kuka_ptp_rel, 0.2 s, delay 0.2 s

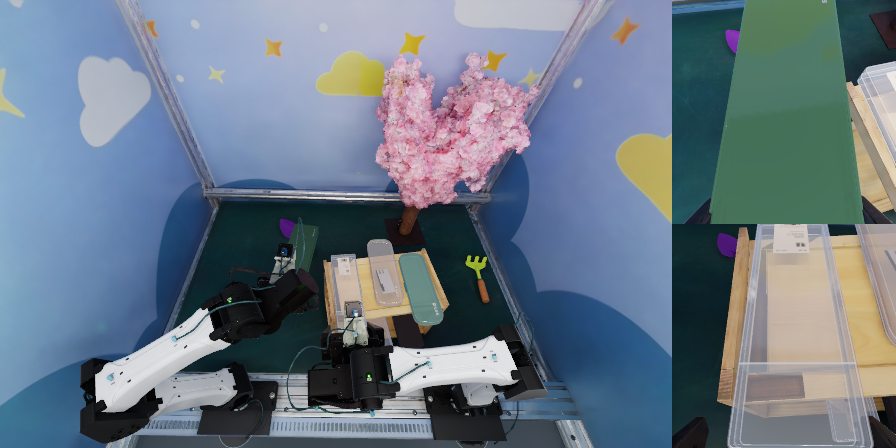R joints 95 96 86 -77 54 88, 110 15 231, 80 9 -59, 10 -99 -1, 92. L joints -59 60 73 -71 -36 -43, 198 162 287, 73 -6 -68, -9 -100 -1, 70. Camera -123 57 899, 64 -1 -77, 1 -100 2

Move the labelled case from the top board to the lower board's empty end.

R: PTP_REL {A1 0.06, A2 0.07, A3 0.07, A4 -0.03, A5 0.00, A6 0.11}
R: GRIP(92.0)
L: PTP_REL {A1 0.00, A2 0.00, A3 0.00, A4 -0.04, A5 0.00, A6 -0.06}
L: GRIP(54.8)
